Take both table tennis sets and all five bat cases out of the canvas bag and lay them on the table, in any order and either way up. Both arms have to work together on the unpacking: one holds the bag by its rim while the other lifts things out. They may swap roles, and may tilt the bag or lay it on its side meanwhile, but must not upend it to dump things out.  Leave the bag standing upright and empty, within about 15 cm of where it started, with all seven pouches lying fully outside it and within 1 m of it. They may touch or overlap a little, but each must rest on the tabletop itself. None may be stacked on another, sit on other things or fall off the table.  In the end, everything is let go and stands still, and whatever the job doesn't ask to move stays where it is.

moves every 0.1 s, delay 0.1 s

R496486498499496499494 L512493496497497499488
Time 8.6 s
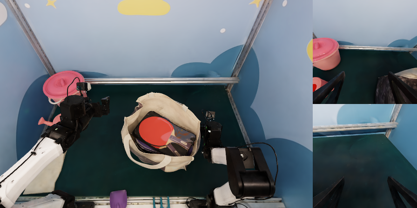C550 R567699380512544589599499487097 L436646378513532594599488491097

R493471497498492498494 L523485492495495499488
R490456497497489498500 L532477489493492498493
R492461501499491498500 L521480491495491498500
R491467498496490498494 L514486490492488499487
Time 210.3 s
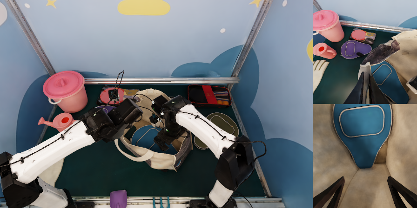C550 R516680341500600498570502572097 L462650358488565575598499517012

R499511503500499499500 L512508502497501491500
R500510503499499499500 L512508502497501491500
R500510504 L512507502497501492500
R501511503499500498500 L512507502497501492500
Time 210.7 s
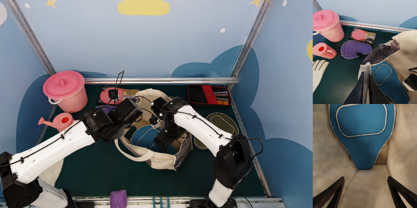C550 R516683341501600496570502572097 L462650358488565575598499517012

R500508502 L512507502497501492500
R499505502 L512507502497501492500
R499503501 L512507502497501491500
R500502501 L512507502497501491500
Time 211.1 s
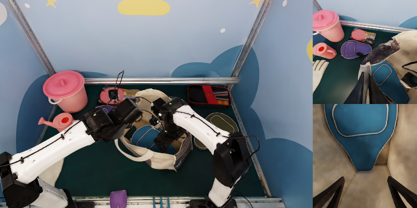C550 R516685342502600495570502572097 L462650358488565575598499517012

R500502501 L512508502497501492500
L512507502497501492500
L512507502497501492500
L512508502497501491500
L512507502497501491500
R504514495497496495500 L512508502497501492500
R508527488493493491500 L512507502497501492500
R511538483490490487500 L512507502497501492500
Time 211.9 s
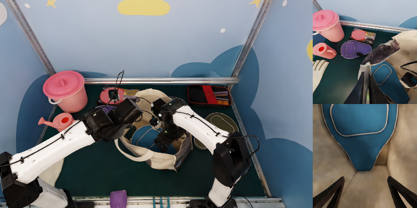C550 R518688341505600493569501572097 L462650358488565575598499517012

R512541481489488486500 L512508502497501491500
R510539482490487487500 L512508502497501491500
R510537483490487488500 L512508502497501492500
R507532489493490491500 L512507502497501492500
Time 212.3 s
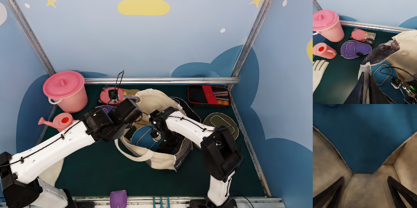C550 R522702334522596481561502579097 L462650358488565575598499517012

R503528495496493494500 L512507502497501492500
R500524499498496496500 L512508502497501491500
R500523500498497497500 L512508502497501491500
R500518499499498498500 L511507503497500491500
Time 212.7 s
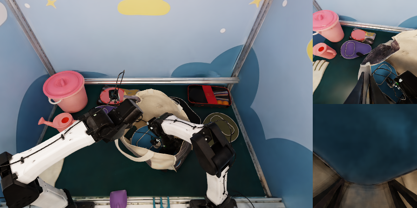C550 R523710333527594478558502581097 L462650358488565575599499516012

R500512499 L510507503497500491500
R497507505501500499500 L509507504497499491500
R493505510501503500500 L508507504497499491500
R494504509 L508507504497499491500
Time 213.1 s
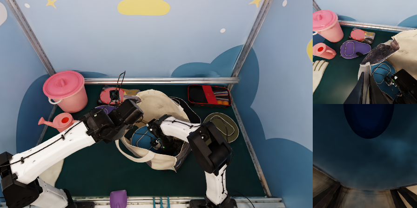C550 R523712334528593477558503581097 L463650357489565575599499516012

R490503513502504501500 L508507504497499491500
R488503516504505502500 L508507504497499491500
R486503519504506503500 L508507504497499491500
R488504517504505503500 L508507504497499491500
